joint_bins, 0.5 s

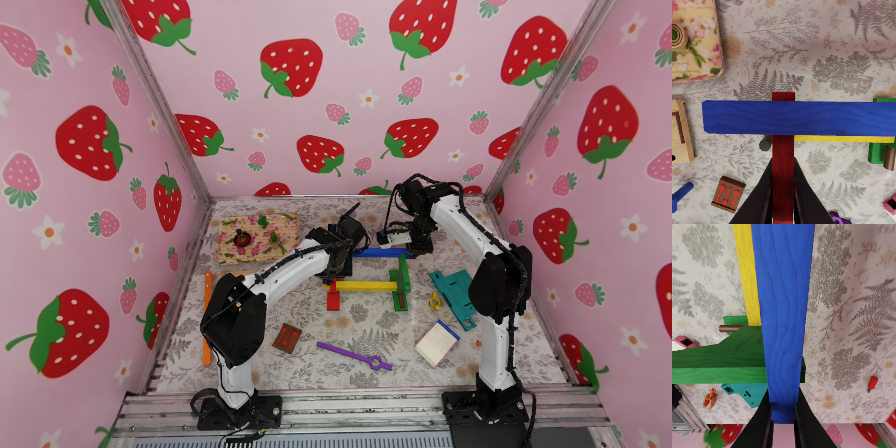R joints 20 121 115 -84 -1 -69, 383 -168 143, -1 2 -100, 100 -3 -1, 19. L joints -40 107 89 -57 -13 -37, 336 70 132, 34 0 -94, -2 -100 -1, 16. Camera -107 71 893, 63 -1 -78, -2 -100 0

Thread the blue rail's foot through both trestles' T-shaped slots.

125 126 125 128 130 124 0 128 128 128 128 128 130 0
